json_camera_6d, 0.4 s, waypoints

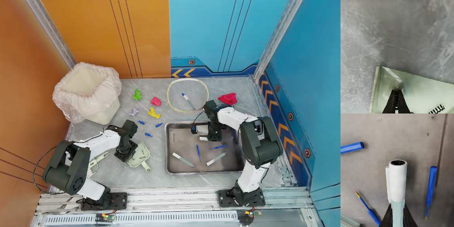R 220 133 963, 3 56 83, 9 -83 56, 14. L -207 221 933, 3 55 84, 56 -70 44, 5. Camera 912, -2 -55 -84
{"right": {"position": [0.220, 0.133, 0.963], "rotation": [-0.995, -0.055, 0.079, 0.089, -0.826, 0.557], "gripper": 0.014}, "left": {"position": [-0.207, 0.221, 0.933], "rotation": [-0.825, -0.460, 0.328, 0.564, -0.700, 0.439], "gripper": 0.005}}

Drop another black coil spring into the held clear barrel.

{"right": {"position": [0.182, 0.061, 0.945], "rotation": [-0.977, -0.214, -0.018, 0.200, -0.936, 0.291], "gripper": 0.000}, "left": {"position": [-0.207, 0.221, 0.933], "rotation": [-0.825, -0.460, 0.328, 0.564, -0.700, 0.439], "gripper": 0.000}}
